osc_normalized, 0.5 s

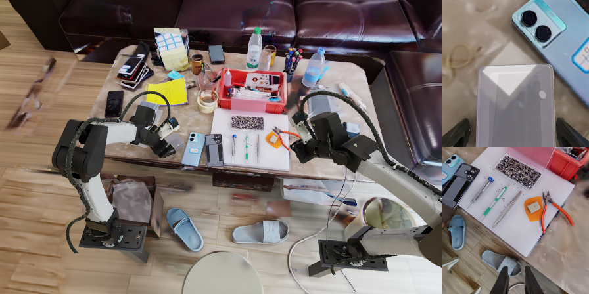R 289 -187 207, 53 36 -77, 57 -82 0, 17. L 375 281 22, 34 -38 -86, -75 -66 0, 86. Camera -198 31 944, 53 3 -85, 7 -100 1

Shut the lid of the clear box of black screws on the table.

[0.000, 0.000, 0.000, 0.000, 0.000, 0.000, 0.65, 0.000, -0.002, 0.001, 0.000, 0.000, 0.000, -0.86]
